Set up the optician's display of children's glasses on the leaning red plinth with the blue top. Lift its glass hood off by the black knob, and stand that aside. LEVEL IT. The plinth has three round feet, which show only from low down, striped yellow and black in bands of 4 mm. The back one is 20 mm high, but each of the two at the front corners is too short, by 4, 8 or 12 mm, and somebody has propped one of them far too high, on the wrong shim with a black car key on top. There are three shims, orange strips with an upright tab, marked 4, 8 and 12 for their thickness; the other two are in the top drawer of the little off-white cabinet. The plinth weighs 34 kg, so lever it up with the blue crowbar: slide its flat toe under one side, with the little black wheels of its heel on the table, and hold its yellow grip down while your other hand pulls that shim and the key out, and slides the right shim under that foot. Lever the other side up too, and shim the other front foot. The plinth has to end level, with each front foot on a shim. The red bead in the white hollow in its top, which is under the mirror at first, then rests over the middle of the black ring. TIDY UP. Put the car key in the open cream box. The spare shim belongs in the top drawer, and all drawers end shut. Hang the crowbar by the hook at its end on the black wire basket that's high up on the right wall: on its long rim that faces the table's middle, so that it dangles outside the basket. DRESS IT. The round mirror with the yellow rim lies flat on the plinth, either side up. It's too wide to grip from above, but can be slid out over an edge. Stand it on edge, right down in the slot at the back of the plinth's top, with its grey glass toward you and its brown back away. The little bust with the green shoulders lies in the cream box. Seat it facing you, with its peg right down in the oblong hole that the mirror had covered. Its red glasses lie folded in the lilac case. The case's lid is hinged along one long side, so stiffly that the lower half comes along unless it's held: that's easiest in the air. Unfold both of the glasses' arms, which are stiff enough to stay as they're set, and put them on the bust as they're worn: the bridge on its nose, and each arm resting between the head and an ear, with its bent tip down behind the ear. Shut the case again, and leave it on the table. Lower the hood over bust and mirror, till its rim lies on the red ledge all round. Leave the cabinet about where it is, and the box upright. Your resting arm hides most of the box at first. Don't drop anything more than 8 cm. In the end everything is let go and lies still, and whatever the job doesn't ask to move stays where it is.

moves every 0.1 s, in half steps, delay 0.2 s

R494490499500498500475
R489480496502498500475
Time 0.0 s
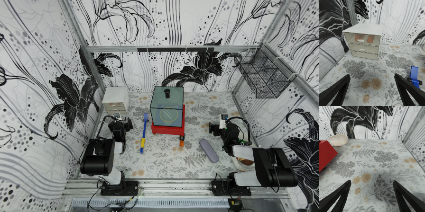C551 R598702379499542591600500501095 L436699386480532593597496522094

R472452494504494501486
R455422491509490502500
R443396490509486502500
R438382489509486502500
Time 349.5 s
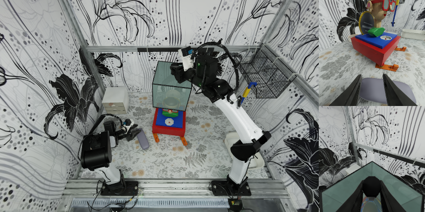C551 R520601397441515579580501559036 L470700369583527550552498415044

R498476500511498506490
R496464501519498510490
R494470501517498511490
R496470499516498509490
R498466492514496509490
R500460490516496509490
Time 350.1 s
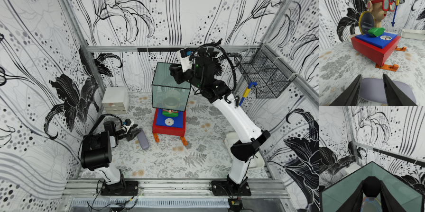C551 R519604399441516579580501559036 L470700369583527550552498415044

R501456487517496511490
R503452487517498511490
R505446485517498511490
R506438482517498511490
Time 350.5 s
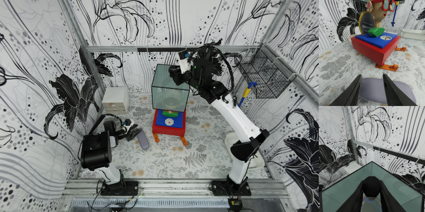C551 R518607400441517579580500560036 L470700369583527550552498415044

R506436480517498513490
R506438480517496513490
R506438482517498513490
R506438482517498513490
R507440484517498511490
R506448489515498511490
R501458496514498509490
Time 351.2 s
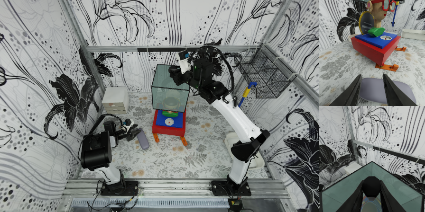C551 R518606399441516579580500560036 L470700369583527550552498415044

R497470503512500508490
R495478507509500506490
R496480509509500506490
R496480509509500506490
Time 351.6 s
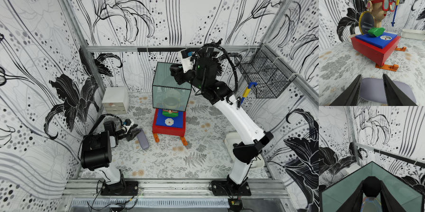C551 R519602397440513579580500561036 L470700369583527550552498415044

R496480509509500506490
R496480509509500506490
R495480507509500506490
R495480507509500506490
R495480507509500506490
R495480507509500506490
R495478507509500506490
R496488509507500505490
R496500509505500503490
R494514511502502502490
R494530511498502500490
R494550511
R497558507
R500552500507500505490
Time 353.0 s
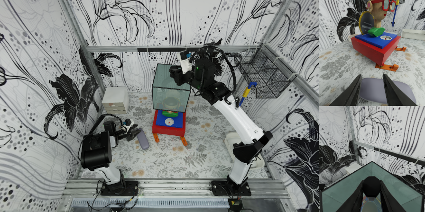C551 R518607398440516578580500561036 L470700369583527550552498415044

R508528488512500510490
R510490479520500516490
R511458475527500519490
R511428475529500520490
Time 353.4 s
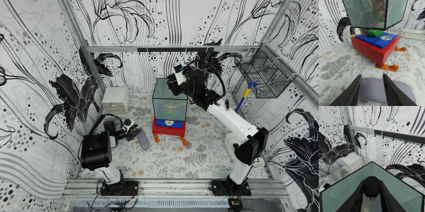C551 R517630400442529576580500560036 L470700369583527550552498415044

R509426476529500520490
R507438476527500519490
R507454476522500516490
R506462480517500513490
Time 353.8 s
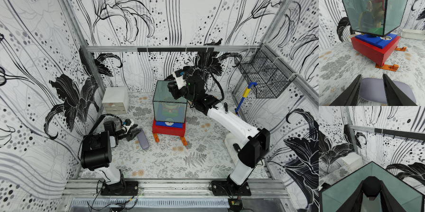C551 R517633399441525577580500561036 L470700369583527550552498415044

R505466485515500511490
R507462484515502511490
R506460482515502511490
R506460482515502511490
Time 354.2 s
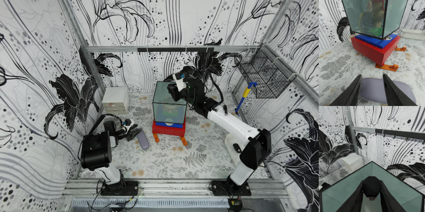C551 R517635398441523577579500561036 L470700369583527550552498415044

R508460482515502513490
R510454481517502513490
R511448483517502513490
R511440485517502513490
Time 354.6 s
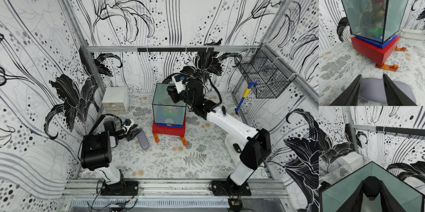C551 R517638398440524577579500561036 L470700369583527550552498415044

R511436485517502513490
R511436485517502513490
R511438485517502513490
R510442488515502511490
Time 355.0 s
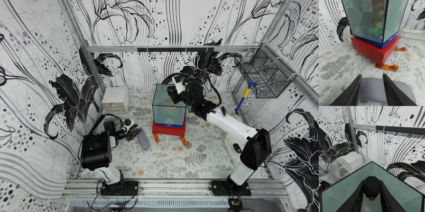C551 R517639398440523577579500561036 L470700369583527550552498415044

R505452493513502512490
R500468500510500508490
R495480505508500507490
R493488508508500507490
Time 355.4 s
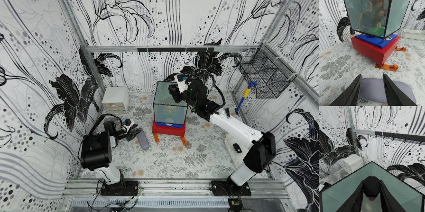C551 R519634395440519578579500561036 L470700369583527550552498415044

R495488507508500507490
R495488507508500507490
R495486507508500507490
R495482507508500507490
R495480507508500507490
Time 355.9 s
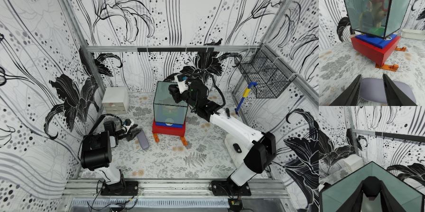C551 R519634395440519578579500561036 L470700369583527550552498415044

R495480507508500507490
R495480507508500507490
R495480505509500506490
R495490505509500506490
R493498504509500506490
R493506504509500506490
R493510504508500507490
R495506503508500507490
R495496505509500506490
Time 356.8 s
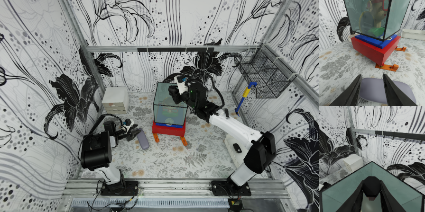C551 R519636395441519578580500561036 L470700369583527550552498415044

R495492505512500508490
R495490505512500508490
R495496505512500508490
R495500505511500506490
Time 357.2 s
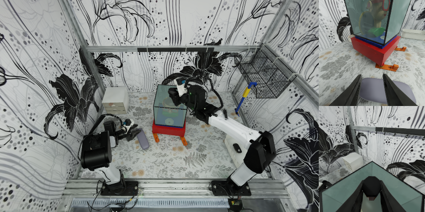C551 R518640395441520578580500561036 L470700369583527550552498415044

R495502505509500506490
R495502505509500506490
R495496505511500506490
R495496505512500508490
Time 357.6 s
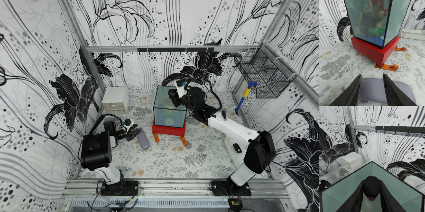C551 R518643395441520578580500560036 L470700369583527550552498415044

R493498506511500506490
R493498506509500506490
R493498504509498504490
R493498504507498505490
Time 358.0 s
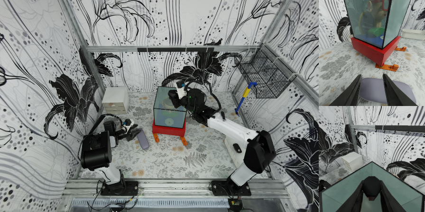C551 R519644395441519578580500560036 L470700369583527550552498415044

R493498504507498505490
R493498504507498505490
R493498504507498505490
R493498504507498503490
